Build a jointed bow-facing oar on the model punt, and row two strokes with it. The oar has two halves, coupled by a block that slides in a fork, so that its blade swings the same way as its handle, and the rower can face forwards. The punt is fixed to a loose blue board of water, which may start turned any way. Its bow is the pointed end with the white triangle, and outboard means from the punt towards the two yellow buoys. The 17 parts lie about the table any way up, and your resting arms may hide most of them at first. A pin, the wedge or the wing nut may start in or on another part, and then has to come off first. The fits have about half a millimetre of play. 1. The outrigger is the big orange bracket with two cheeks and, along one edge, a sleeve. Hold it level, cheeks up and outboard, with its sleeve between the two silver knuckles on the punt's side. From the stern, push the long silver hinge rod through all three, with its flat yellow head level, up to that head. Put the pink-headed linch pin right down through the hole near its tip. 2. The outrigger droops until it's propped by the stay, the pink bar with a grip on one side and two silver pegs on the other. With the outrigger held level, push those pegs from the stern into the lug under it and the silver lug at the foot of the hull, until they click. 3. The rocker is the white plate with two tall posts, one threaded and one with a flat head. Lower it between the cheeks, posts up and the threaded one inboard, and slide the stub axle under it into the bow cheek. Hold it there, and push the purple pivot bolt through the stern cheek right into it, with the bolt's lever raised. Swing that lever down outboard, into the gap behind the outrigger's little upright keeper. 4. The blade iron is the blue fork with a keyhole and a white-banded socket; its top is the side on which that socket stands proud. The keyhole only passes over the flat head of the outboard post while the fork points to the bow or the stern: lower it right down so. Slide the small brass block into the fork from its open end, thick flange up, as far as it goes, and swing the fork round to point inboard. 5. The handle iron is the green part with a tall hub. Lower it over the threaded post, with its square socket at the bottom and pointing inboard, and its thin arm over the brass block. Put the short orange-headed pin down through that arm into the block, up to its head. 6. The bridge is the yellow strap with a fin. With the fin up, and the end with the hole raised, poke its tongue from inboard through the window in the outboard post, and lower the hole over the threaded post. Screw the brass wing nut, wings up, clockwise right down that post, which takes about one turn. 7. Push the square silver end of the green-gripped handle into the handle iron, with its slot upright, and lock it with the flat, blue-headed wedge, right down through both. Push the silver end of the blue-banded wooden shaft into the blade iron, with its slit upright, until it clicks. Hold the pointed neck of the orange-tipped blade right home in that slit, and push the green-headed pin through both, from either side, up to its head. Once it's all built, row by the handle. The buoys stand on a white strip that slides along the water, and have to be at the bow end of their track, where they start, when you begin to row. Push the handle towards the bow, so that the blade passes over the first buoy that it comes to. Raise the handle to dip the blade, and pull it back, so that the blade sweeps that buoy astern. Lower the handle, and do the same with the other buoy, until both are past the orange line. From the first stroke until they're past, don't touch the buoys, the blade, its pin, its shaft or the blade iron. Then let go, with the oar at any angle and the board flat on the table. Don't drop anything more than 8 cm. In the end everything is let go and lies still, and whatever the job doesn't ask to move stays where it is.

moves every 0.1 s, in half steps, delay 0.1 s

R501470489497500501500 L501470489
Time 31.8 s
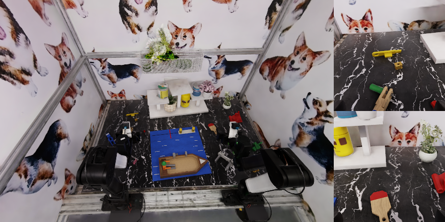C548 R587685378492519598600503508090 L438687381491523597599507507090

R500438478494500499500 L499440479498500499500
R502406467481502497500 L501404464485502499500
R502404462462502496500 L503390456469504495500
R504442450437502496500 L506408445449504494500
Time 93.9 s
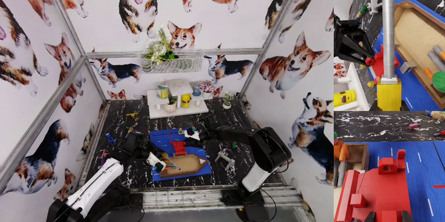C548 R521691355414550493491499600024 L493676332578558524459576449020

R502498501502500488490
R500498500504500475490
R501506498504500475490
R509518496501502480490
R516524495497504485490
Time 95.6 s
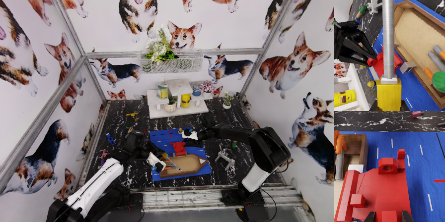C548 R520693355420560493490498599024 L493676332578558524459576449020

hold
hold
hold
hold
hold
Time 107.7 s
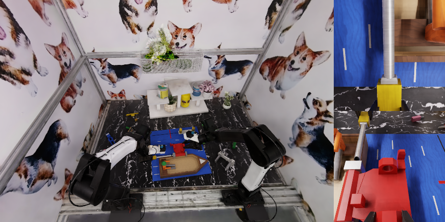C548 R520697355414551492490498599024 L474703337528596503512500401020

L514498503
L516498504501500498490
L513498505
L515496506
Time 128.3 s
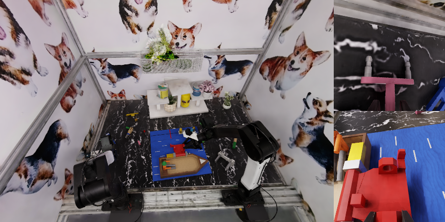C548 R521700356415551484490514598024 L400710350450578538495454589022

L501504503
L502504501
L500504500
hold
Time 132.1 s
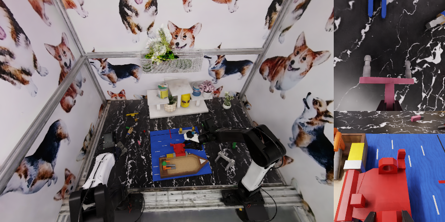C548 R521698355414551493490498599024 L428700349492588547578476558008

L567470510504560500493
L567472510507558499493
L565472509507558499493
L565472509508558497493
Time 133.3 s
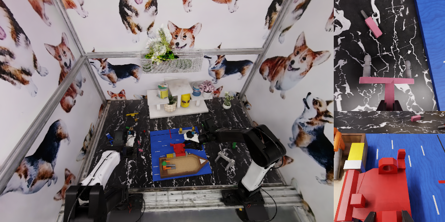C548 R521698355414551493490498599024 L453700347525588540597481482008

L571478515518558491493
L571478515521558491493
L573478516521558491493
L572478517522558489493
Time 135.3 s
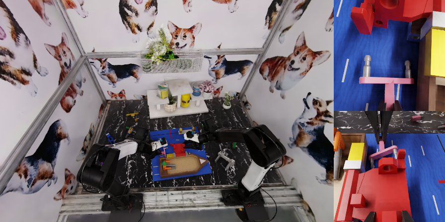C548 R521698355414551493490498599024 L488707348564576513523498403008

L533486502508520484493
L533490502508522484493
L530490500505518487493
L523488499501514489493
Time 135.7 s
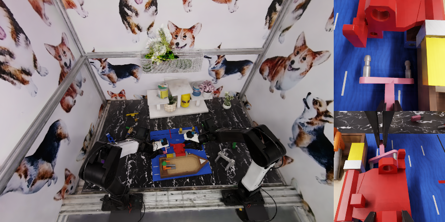C548 R521698355414551493490498599024 L491707349568573511516501401008

L518488496499510493493
L516488495499508493493
L514490494497506492493
L513490496497506492493
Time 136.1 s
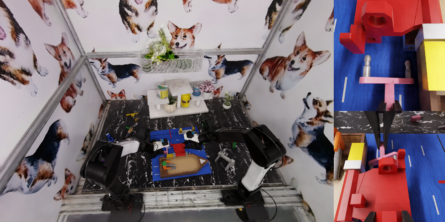C548 R521698355414551493490498599024 L492707349568572511513502401008

L512490495497504494493
L509490496498504495493
L508490497
L504490500
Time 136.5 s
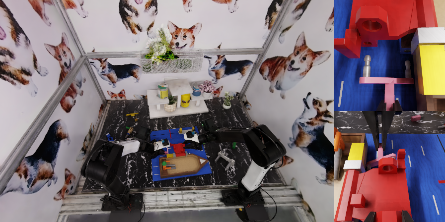C548 R521698355414551493490498599024 L493707348569571508511501401008

L504492502
L502494501
L499496502
hold
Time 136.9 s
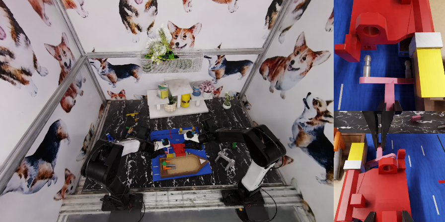C548 R521698355414551493490498599024 L493706348570571508511500401008

hold
hold
L499496502
hold
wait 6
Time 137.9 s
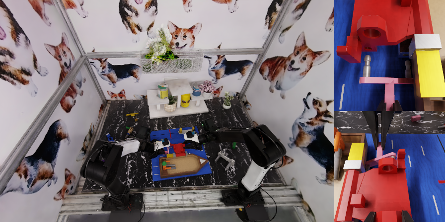C548 R521698355414551493490498599024 L493706348570570508511501401008

hold
L504502502
L506502501
L508502502
L512502504499498502493
L508502506
L506502505
L502506505
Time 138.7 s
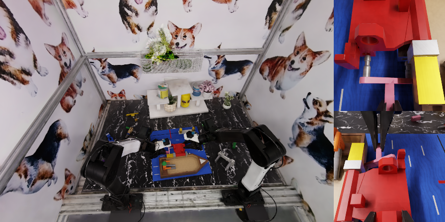C548 R521698355414551493490498599024 L495705348571570508510501401008

L500506504
L500506504
L500506504
L500506504
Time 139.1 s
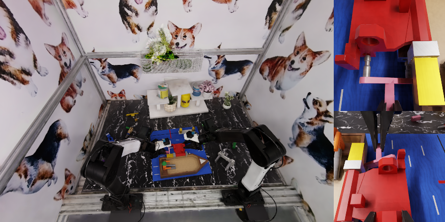C548 R521698355414551493490498599024 L495705348570570508511500401008

L500506504
L498504504
L499504502
L500504500
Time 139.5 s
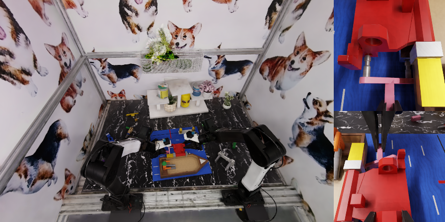C548 R521698355414551493490498599024 L495705348570571509512501401008

L500504500
hold
hold
hold
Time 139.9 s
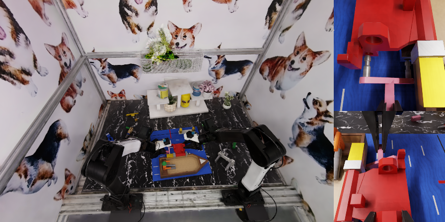C548 R521698355414551493490498599024 L495706349570571509512501401008

hold
L496502498
L492502498
L496502498
L502502496
L503502495
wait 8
L499502497
hold
hold
hold
L496504495
L493504496
L496504495
L502502496
hold
hold
hold
hold
L503500499
L507500499
L509500500
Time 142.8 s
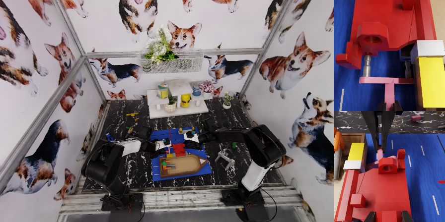C548 R521698355414551493490498599024 L495706348570571508511501401008

L510500503
L509500505
L512500504
L508498502
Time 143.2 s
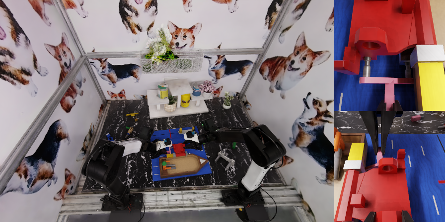C548 R521698355414551493490498599024 L496706348570571509511501401008

L506500501
hold
hold
hold
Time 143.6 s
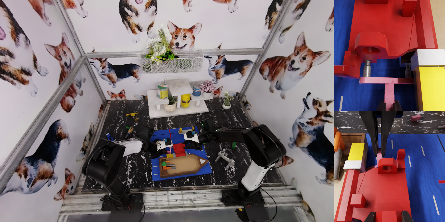C548 R521698355414551493490498599024 L497706348570571509512501401008

hold
L508496502497502501493
L514494503498502499493
L519492503499502497493
L519490503
L519490503500502496493
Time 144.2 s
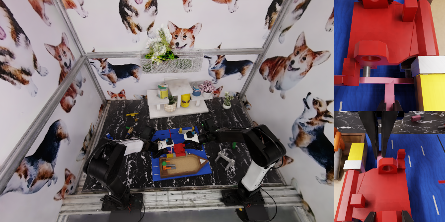C548 R521698355414551493490498599024 L499706349570571508511501401008

L521488504501502494493
L523486503502504492493
L525486504502504492493
L521486504501504494493
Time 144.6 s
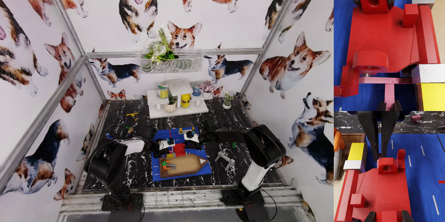C548 R521698355414551493490498599024 L501706349570571508510501401008

L516486504501502494493
L514484503501504494493
L514484503504504493493
L514486503504504493493
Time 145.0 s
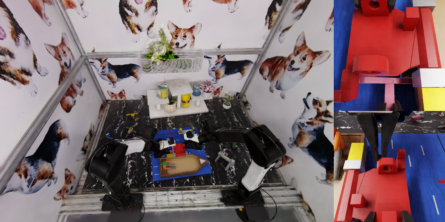C548 R521698355414551493490498600024 L501706349570571508511500401008

L514486503504504493493
L514486503504504493493
L514486503504504493493
L512486502504504493493
L512486502504504493493
L512486502504504493493
L512486502504504493493
L512486504504504493493
L512486504503504495493
L512486504503504495493
L512486504504504493493
L512486504505504494493
L512486504505504494493
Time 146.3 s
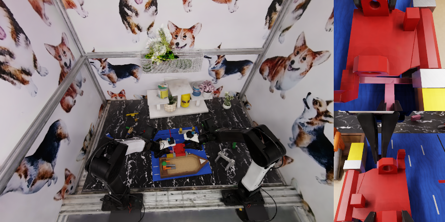C548 R521698355414551493490498600024 L501706349570571508511500401008

R501500498500500500514 L512486504505504494514
R500500500500500500510 L512486504505504494512
R500500500500500500508 L512488504505504494509
R510502507 L484508505498494504500
R513506509 L473520499494492511500
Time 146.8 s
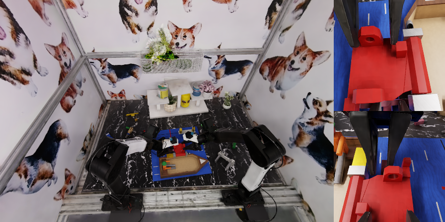C548 R519697354414550491488497599033 L506702349576565506505503400020

R512506506 L473520499494492511500
R509506505 L477520497494492511500
R518502505 L471512494495494509500
R523496503 L470504493495494509500
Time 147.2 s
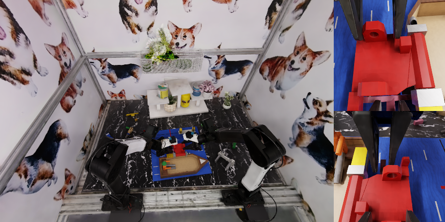C548 R520697354414550491489497599033 L504703349574567507507502400020

R526492502 L471494496499496506500
R517490498 L481490497
R513484496 L484490496
R513480498 L485492494
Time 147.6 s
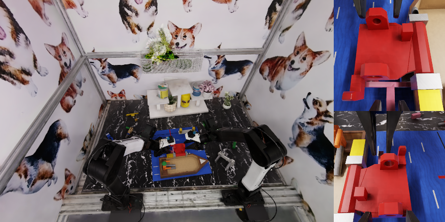C548 R523698355415551492490499600033 L501702349573568508509501400020

R514478498 L482488495
R515478501 L482486495
R513478498 L485484494
R508482497 L491488495
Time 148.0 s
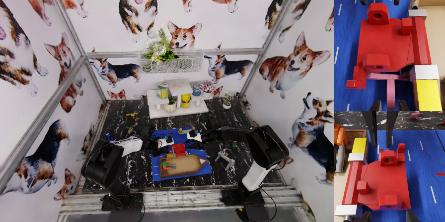C548 R525696355415552492491499600033 L499701349572569508510501401020

R505484496 L496490495
R499486497 L499492497
R499486497 L501490498
R500486500 L500490500
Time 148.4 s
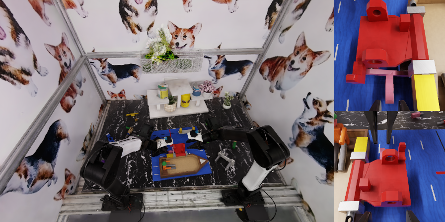C548 R526696355415552492490499600033 L498701349572569508510501400020

R500486500 L500490500
R500488500 L502490501
R500492500 L502492501
L504494502
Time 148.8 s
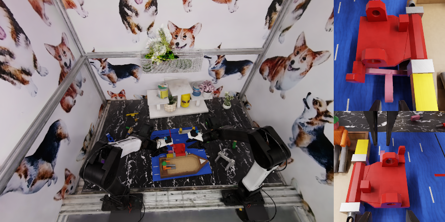C548 R526694355414551492489498599033 L498700348572569508510501400019

L504496502
L504496502
L503496504
L504496502
hold
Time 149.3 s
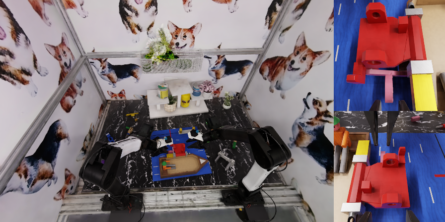C548 R526694355414551492489498599033 L498700349572569508509502400019

hold
hold
R512496499488510496500 L485500503
R522490500474518493500 L469500508
R532484499463526492500 L453500512496490507500
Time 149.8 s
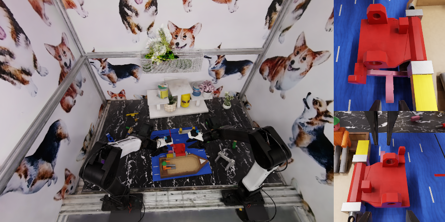C548 R527693355414551493492501600033 L496700349572568508510501400019

R535484498457528491500 L449502512492484511500
R535488494451530490500 L457504505488474519511
R534490491449530489500 L459508505487464525511
R535490489447532488500 L458512507485456528506
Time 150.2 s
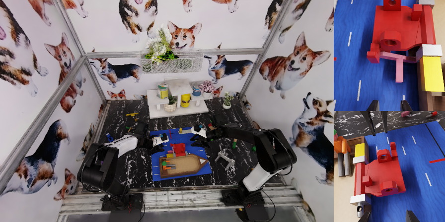C548 R532690356415552495506519598033 L491698351568572513519499402030

R537490490447532488500 L455516508484450530500
R539490491449532489500 L453520507484444530500
R539492491449532489500 L454522505484442530500
R538494488447532490500 L453522504488440528500
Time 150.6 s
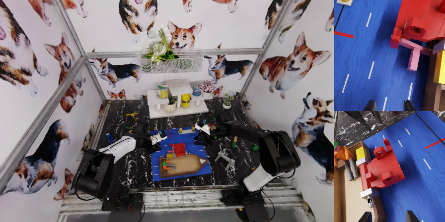C548 R538687357416554496521539589033 L486697354556579524541499409030

R538492488447532490500 L449526503488440528500
R538490488448532491500 L447528502491438525500
R538490488448532491500 L446528503492438523500
R536490487448532491500 L445526505497436523500
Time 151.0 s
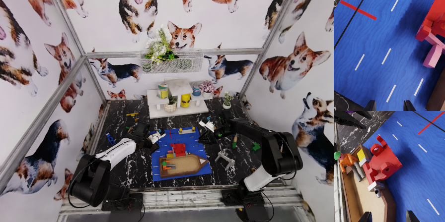C548 R544684357417555497535557574033 L481698355541585534562501422030

R536490487448530491500 L446522508501436521500
R536490487448530491500 L446520508504434518500
R537490485447530493500 L445518510507434517500
R537492485447532493500 L445516514512434515500
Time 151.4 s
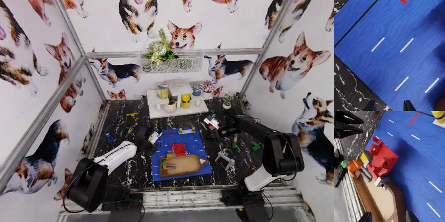C548 R549681357417556498546571554033 L476699355525587542580506441030

R538494484446532492500 L446512517516434513500
R536494483445530494500 L444512516519434512500
R535492485445530494500 L446508517522436509500
R535494485445530494500 L445506519525436509500
